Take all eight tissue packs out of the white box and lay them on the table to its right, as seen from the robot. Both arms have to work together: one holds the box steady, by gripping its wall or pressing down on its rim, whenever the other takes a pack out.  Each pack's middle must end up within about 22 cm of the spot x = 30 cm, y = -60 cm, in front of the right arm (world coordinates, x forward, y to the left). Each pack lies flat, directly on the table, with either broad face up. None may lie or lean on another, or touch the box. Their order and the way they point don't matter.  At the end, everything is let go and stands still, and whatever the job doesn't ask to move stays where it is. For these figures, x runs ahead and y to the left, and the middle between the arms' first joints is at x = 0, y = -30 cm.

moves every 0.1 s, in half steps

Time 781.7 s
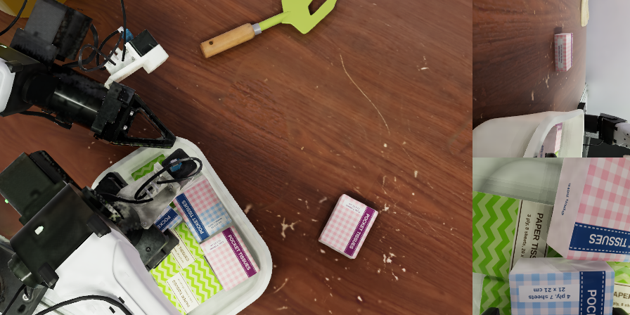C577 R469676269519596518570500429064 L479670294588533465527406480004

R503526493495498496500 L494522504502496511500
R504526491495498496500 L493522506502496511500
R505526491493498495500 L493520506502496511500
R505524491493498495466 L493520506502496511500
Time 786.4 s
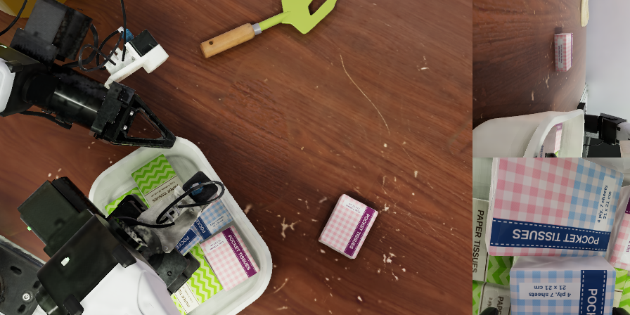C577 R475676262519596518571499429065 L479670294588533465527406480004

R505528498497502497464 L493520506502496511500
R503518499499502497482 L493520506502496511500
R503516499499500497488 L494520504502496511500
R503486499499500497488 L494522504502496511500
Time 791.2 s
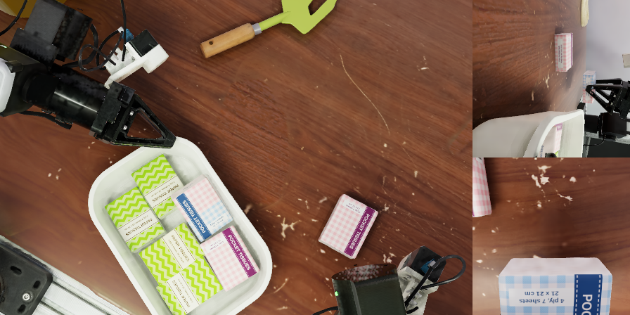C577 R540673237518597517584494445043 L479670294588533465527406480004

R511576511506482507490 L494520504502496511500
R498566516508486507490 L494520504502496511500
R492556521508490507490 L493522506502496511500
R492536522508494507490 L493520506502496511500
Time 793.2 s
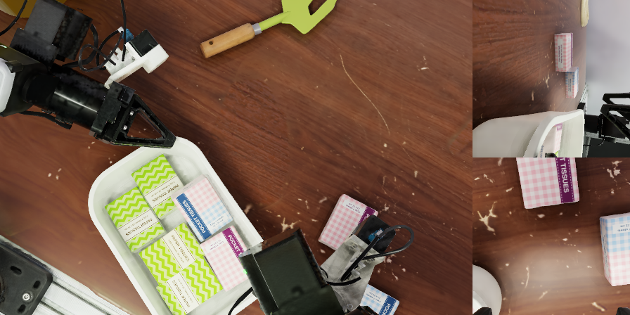C577 R521663247518597518579497438072 L479670294588533465527406480004

R434508528498540499500 L494520504502496511500
R432508528501540498500 L494520504502496511500
R433510526501538498500 L494522504502496511500
R458510514499530497500 L493522506502496511500
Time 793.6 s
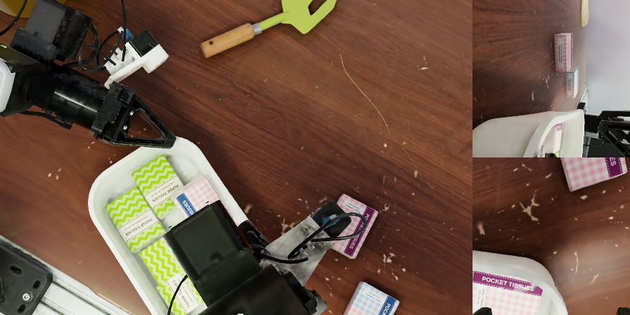C577 R509663252519597517570499428072 L479670294588533465527406480004

R466510511499528497500 L493520506502496511500
R470510510497526497500 L494520504502496511500
R463510514497522497500 L494520504502496511500
R476512508497516497500 L493520506502496511500
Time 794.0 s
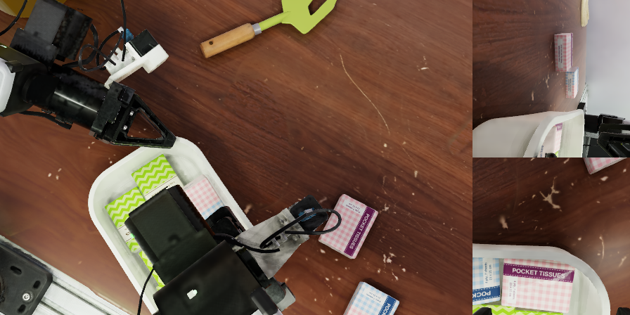C577 R501663255520597516561500421072 L479670294588533465527406480004

R484514503496516494500 L493522506502496511500
R487512501496514494500 L493520506502496511500
R483512506496512494500 L494520504502496511500
R486514503496510494500 L493520506502496511500
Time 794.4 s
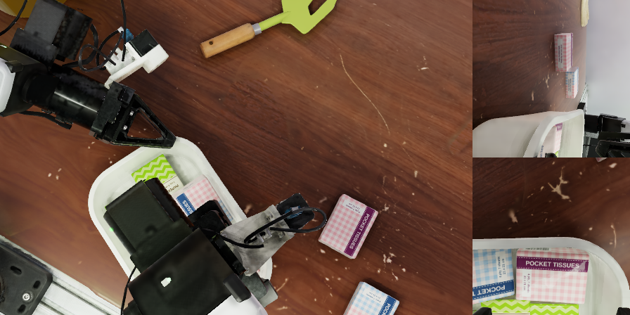C577 R497663257521597514556500417072 L479670294588533465527406480004

R489514502496510494500 L494522504502496511500
R491514501496510494500 L494522504502496511500
R489514502496510494500 L493520506502496511500
R491516501496508494500 L493520506502496511500
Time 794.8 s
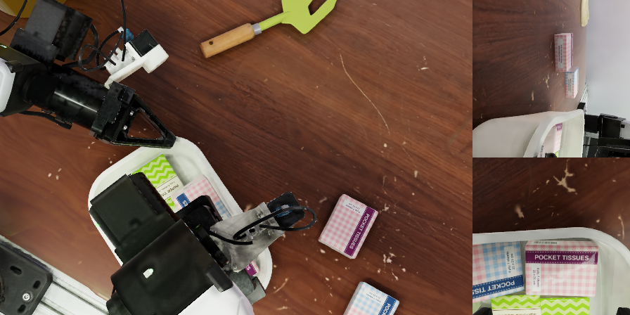C577 R494663258522597514553500415072 L479670294588533465527406480004

R496516500496506494500 L494520504502496511500
R501516496496504494500 L494520504502496511500
R505514498496504494500 L493520506502496511500
R505514498496502494500 L494522504502496511500
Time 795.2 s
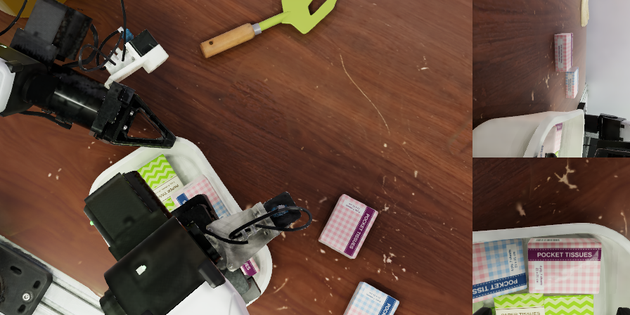C577 R494663258522597513552500414072 L479670294588533465527406480004

R505514498496502494500 L494520504502496511500
R505514498496502494500 L494522504502496511500
R503512497495502496500 L494520504502496511500
R503506499 L494520504502496511500
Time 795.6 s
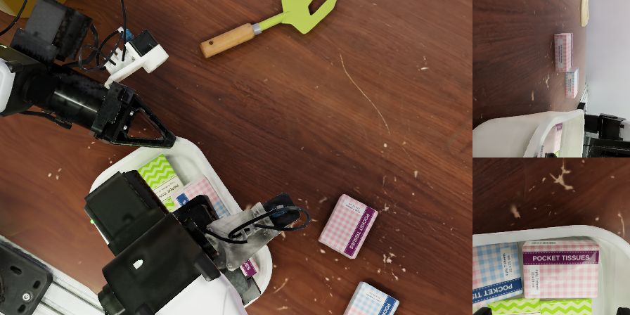C577 R494665258524596511551497414072 L479670294588533465527406480004

L493520506502496511500
L493522506502496511500
L494520504502496511500
L494520504502496511500
L493520506502496511500
R502528494500498500500 L494522504502496511500
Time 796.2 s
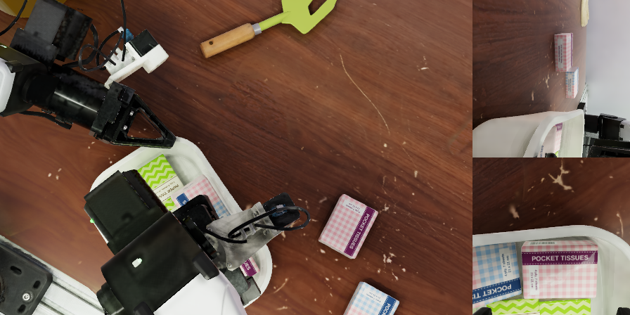C577 R494665258525596511551497414072 L479670294588533465527406480004

R502554490 L494520504502496511500
R502574488 L494520504502496511500
R496570494 L494522504502496511500
R488556504505498504500 L493520506502496511500
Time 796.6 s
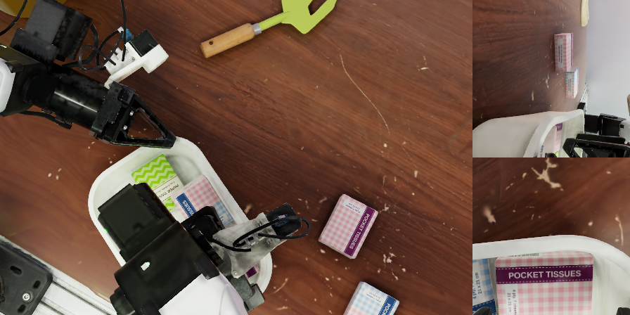C577 R496674255526596509551494414072 L479670294588533465527406480004

R487548506505498504500 L493520506502496511500
R490544505505498504500 L494520504502496511500
R493540502 L493520506502496511500
R494534500 L493520506502496511500
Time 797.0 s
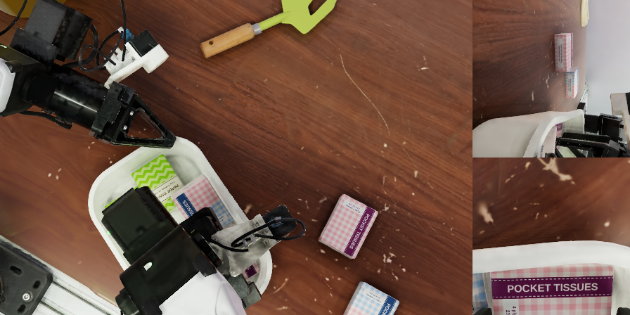C577 R495679256525596510551496414072 L479670294588533465527406480004

R494530500 L494520504502496511500
R494528498 L493520506502496511500
R497530497 L493520506502496511500
R497528497 L493520506502496511500
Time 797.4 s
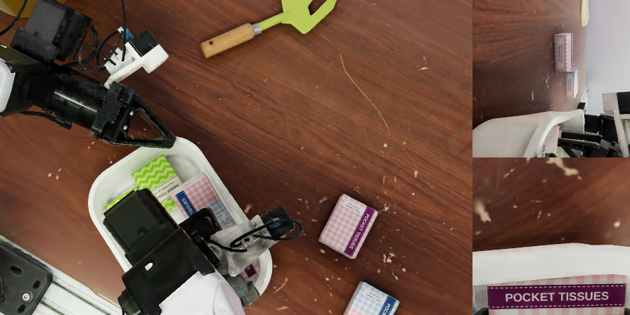C577 R495682256525596511551497414072 L479670294588533465527406480004

R496522499 L494520504502496511500
R496516500 L494520504502496511500
R496514499 L494520504502496511500
R496512499 L493520506502496511500
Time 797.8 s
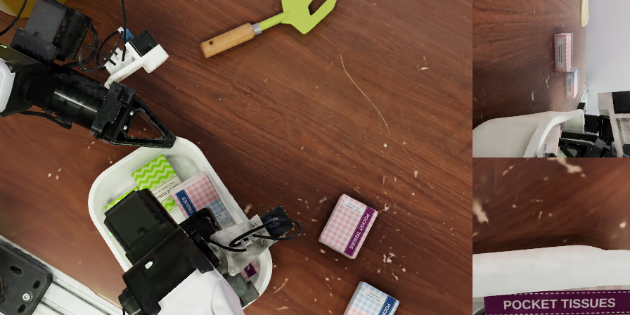C577 R494684256525596511551497414072 L479670294588533465527406480004

R496510499 L494522504502496511500
R497510497 L494520504502496511500
R497510497 L493520506502496511500
R499510497 L493520506502496511500
R501506498 L494520504502496511500
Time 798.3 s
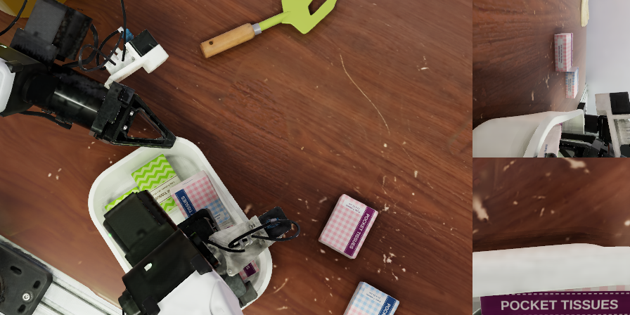C577 R494684256524596512552497414072 L479670294588533465527406480004

R501504498 L494520504502496511500
L494520504502496511500
L493522506502496511500
L493520506502496511500
L494520504502496511500
L494520504502496511500
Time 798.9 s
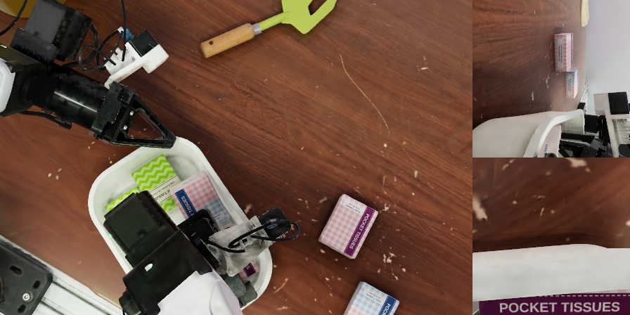C577 R494685256524596512552497415072 L479670294588533465527406480004

R501500498498500499476 L494520504502496511500
R501500498498500499476 L494520504502496511500
R501500498498500499487 L494520504502496511500
R501500498498500499489 L493520506502496511500
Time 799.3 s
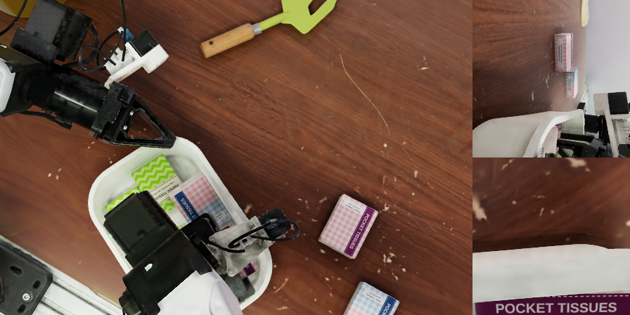C577 R494685256524596512552497415061 L479670294588533465527406480004

R501476498500500500489 L493520506502496511500
R501450498500500500489 L493520506502496511500
R503420499 L494522504502496511500
R499392502 L494520504502496511500
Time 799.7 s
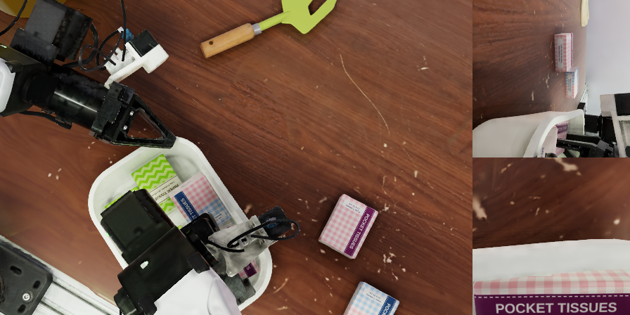C577 R494683256526596510552495415061 L479670294588533465527406480004

R502368501 L493520506502496511500
R505354498 L494520504502496511500
R508384495 L494520504502496511500
R512424490 L494520504502496511500
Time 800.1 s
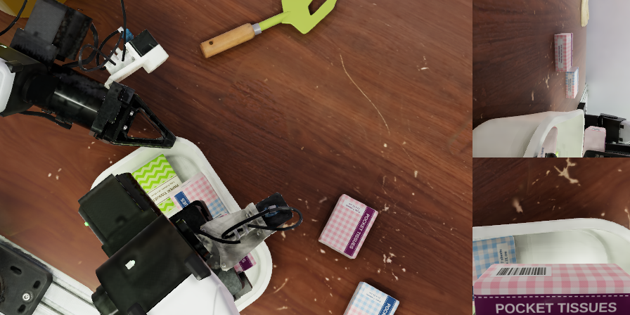C577 R493666257524596511552497415061 L479670294588533465527406480004

R516460487 L493520506502496511500
R512472492 L493520506502496511500
R505472498 L494520504502496511500
R504472500 L494520504502496511500
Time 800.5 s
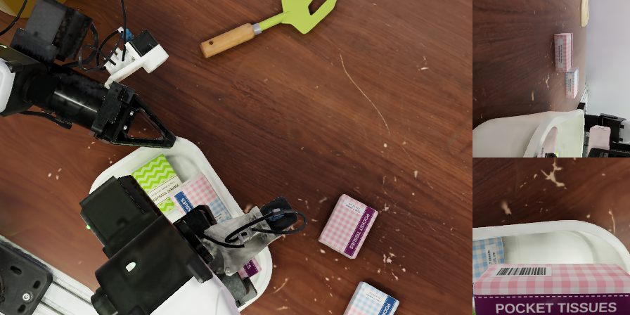C577 R494665256526596509552494415061 L479670294588533465527406480004

R501472503505500504490 L493520506502496511500
R500476504505500504490 L494520504502496511500
R500486504 L493520506502496511500
R499494504 L493520506502496511500
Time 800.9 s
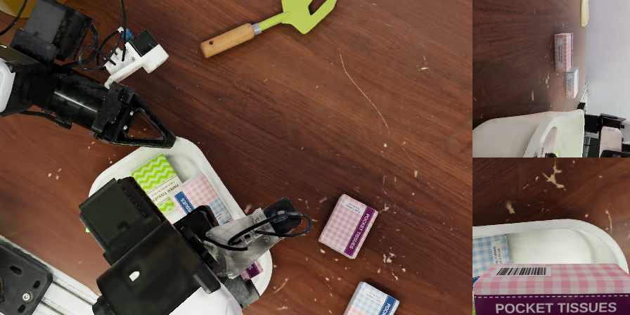C577 R494662256525596511552496415061 L479670294588533465527406480004

L494520504502496511500
L494520504502496511500
L494520504502496511500
L494520504502496511500
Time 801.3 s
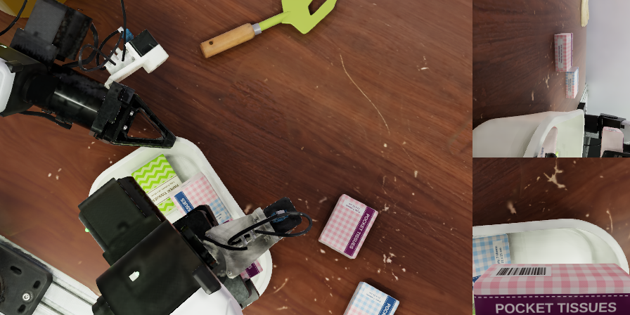C577 R494661256524596511552497415061 L479670294588533465527406480004

L493520506502496511500
L493522506502496511500
R525502514500494500490 L494520504502496511500
R548502527500488500490 L494520504502496511500
R569502537500484500490 L493520506502496511500
R577502540500480500490 L493520506502496511500
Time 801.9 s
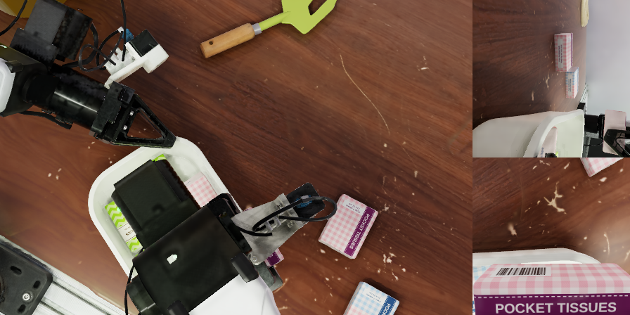C577 R502661260524596512554497416061 L479670294588533465527406480004

R573504538500474500490 L494520504502496511500
R569506539500470500490 L494522504502496511500
R568508541500470500490 L493520506502496511500
R567510542502470501490 L494520504502496511500
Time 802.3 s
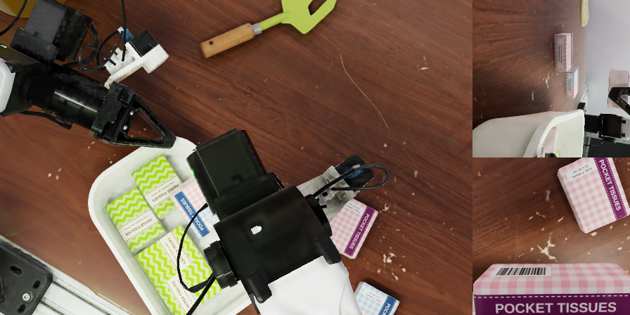C577 R515660265523596513562496421061 L479670294588533465527406480004

R565516542502470501490 L494520504502496511500
R564522541501468503490 L494520504502496511500
R559528542501468503490 L493520506502496511500
R557532543502470505490 L493520506502496511500
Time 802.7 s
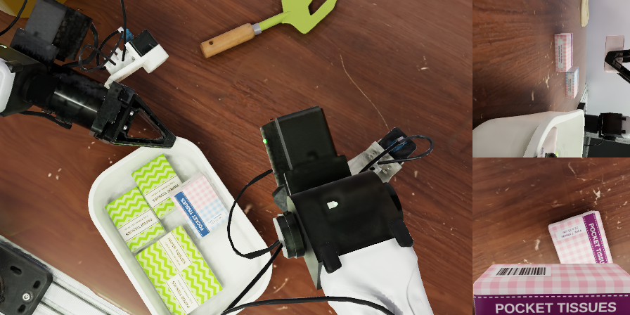C577 R529663271523596514569494428061 L479670294588533465527406480004

R552536543502470505490 L494520504502496511500
R550540544502470507490 L494520504502496511500
R549544546502470507490 L493520506502496511500
R551550547502470507490 L493522506502496511500
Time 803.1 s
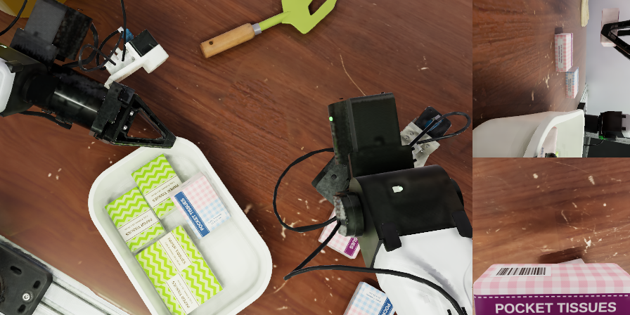C577 R540665276521596518576496435061 L479670294588533465527406480004

R551560547500470506490 L493520506502496511500
R551566547498470506490 L494520504502496511500
R547572545498470506490 L494520504502496511500
R543574544498470506490 L494520504502496511500
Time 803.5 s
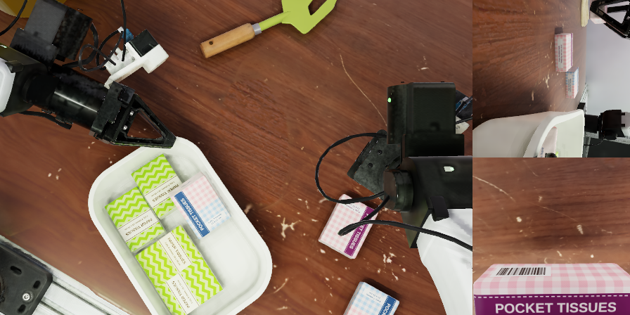C577 R552671281519596518582495443061 L479670294588533465527406480004

R528584538500476506490 L493520506502496511500
R516594532502480507490 L494522504502496511500
R500588523504484508490 L494520504502496511500
R492578516504488508490 L493520506502496511500
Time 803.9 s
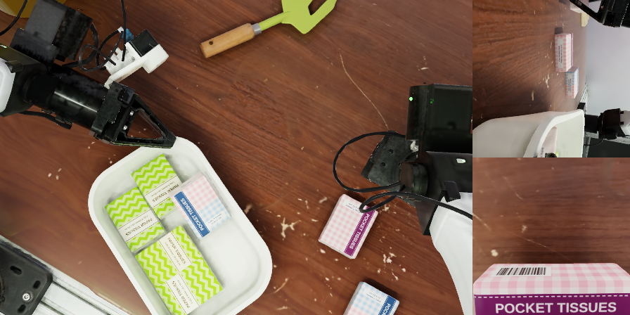C577 R557680284517597518585494448061 L479670294588533465527406480004

R487556517504492508490 L493520506502496511500
R487540517504494508490 L494520504502496511500
R487532512504494508523 L494520504502496511500
R486528508502496507523 L493520506502496511500
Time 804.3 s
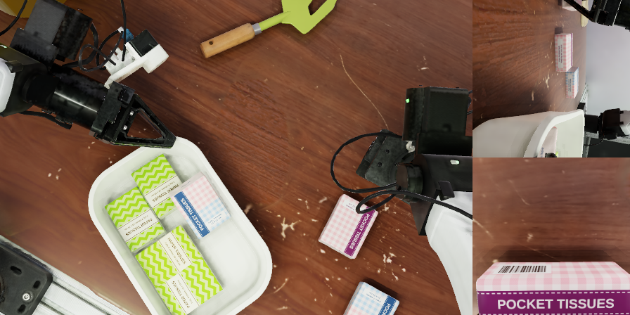C577 R557683285517596520587495450075 L479670294588533465527406480004

R487522506500496506515 L493520506502496511500
R486516503499496508500 L494522504502496511500
R484482498499498508500 L494520504502496511500
R479450494501498509500 L494520504502496511500
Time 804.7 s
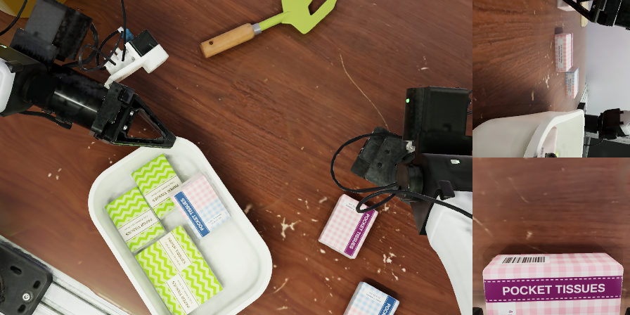C577 R556683285517597519587495450082 L479670294588533465527406480004

R454438491506502513500 L494520504502496511500
R432434487511508517500 L494522504502496511500
R410448483514512520500 L493520506502496511500
R401466478512516524500 L493520506502496511500
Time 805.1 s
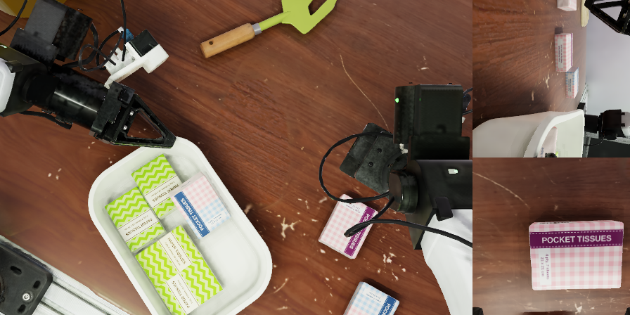C577 R548671283514596524585500448082 L479670294588533465527406480004

R402478472510518525500 L494520504502496511500
R405484468509522527500 L494520504502496511500
R404484470509522527500 L494520504502496511500
R405482473512522526500 L493520506502496511500
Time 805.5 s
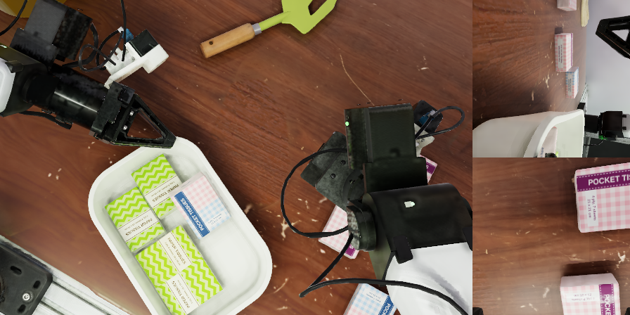C577 R535666279508596528581510442082 L479670294588533465527406480004

R405482473512522526500 L494520504502496511500
R405486473512524526500 L494522504502496511500
R405488473512524526500 L493520506502496511500
R407492476512524526500 L493520506502496511500
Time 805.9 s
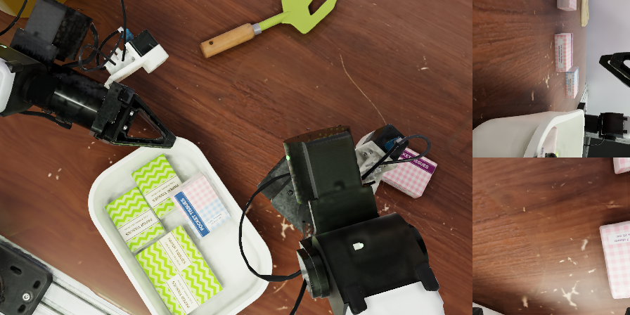C577 R521663274503595532574520436082 L479670294588533465527406480004

R408494478514526526500 L493520506502496511500
R409496481516526525500 L494520504502496511500
R416498483515526523500 L494520504502496511500
R427498490516524521500 L494520504502496511500
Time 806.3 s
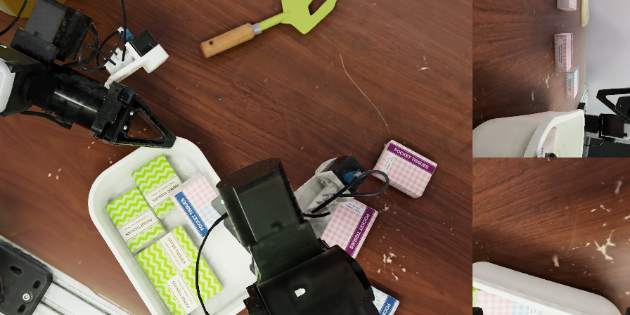C577 R507662269498593537566529431082 L479670294588533465527406480004

R440496495514522518500 L493520506502496511500
R461498500512518513500 L493522506502496511500
R468498501510514512500 L493520506502496511500
R470500501508512512500 L494520504502496511500
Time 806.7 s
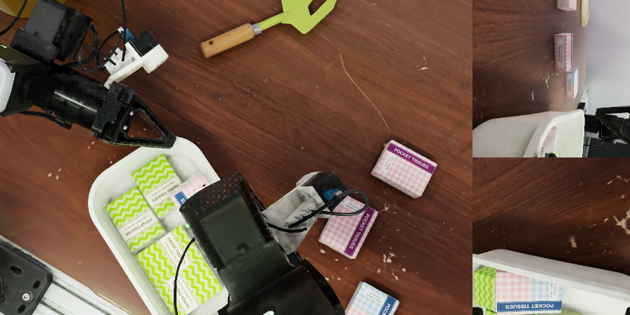C577 R501661267496591540559535427082 L479670294588533465527406480004

R468502499509510510500 L494520504502496511500
R468502499509508510500 L494520504502496511500
R471502498507506509500 L493520506502496511500
R475502499507506509500 L494520504502496511500
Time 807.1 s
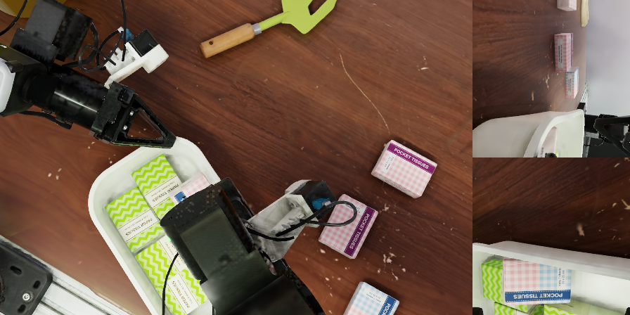C577 R497661266495591542556537426082 L479670294588533465527406480004

R475502499507506509500 L494522504502496511500
R475502499508506507500 L494520504502496511500
R478502500506504507500 L493520506502496511500
R484504503506502507500 L493520506502496511500
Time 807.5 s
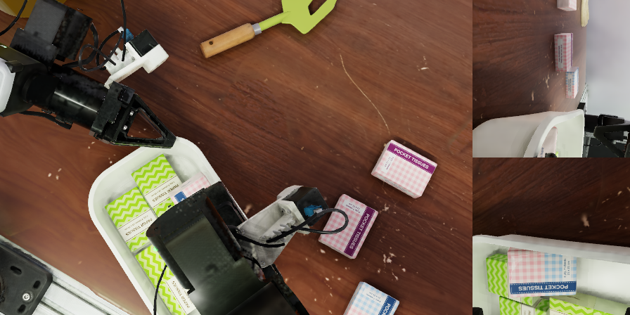C577 R495661266495590543554539425082 L479670294588533465527406480004

R490504505504502506500 L494520504502496511500
R492504505505502504500 L494520504502496511500
R492504504505500504500 L494520504502496511500
R492504504505500504500 L493520506502496511500
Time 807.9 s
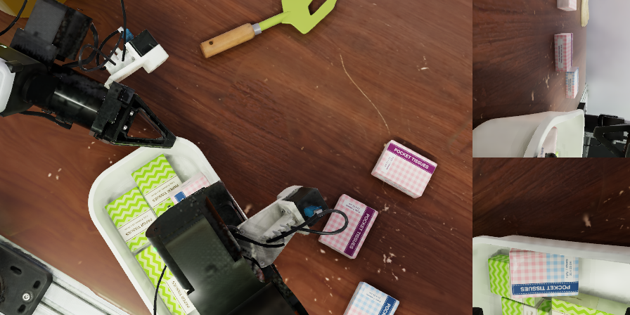C577 R494661266495590544553540425082 L479670294588533465527406480004

R490504503 L494520504502496511500
R492500504 L494520504502496511500
R495498502 L494520504502496511500
L494520504502496511500
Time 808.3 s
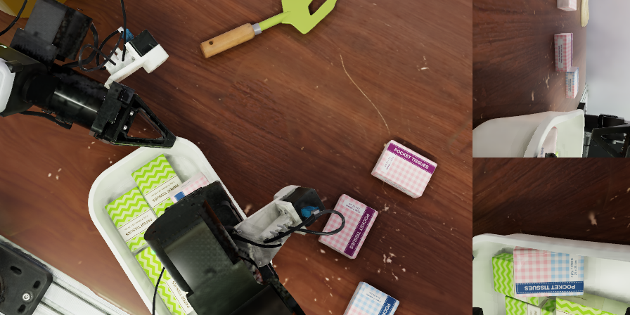C577 R493661266493589546552542426082 L479670294588533465527406480004

L493520506502496511500
L494520504502496511500
L494520504502496511500
R488520508498502495500 L494520504502496511500
R476538519496502488500 L493520506502496511500
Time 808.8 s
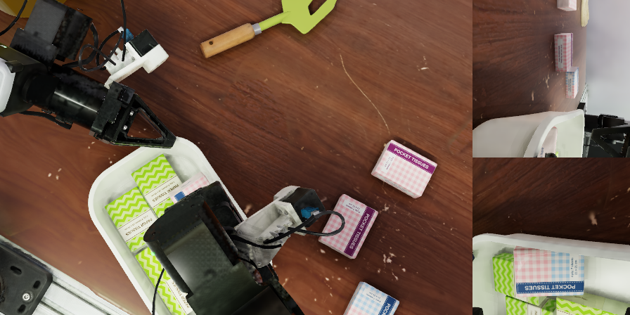C577 R493661266493589546552542426082 L479670294588533465527406480004

R467558530494504483500 L493520506502496511500
R464570540492506482500 L494520504502496511500
R473570539494506487500 L494520504502496511500
R478564535499504491500 L493520506502496511500
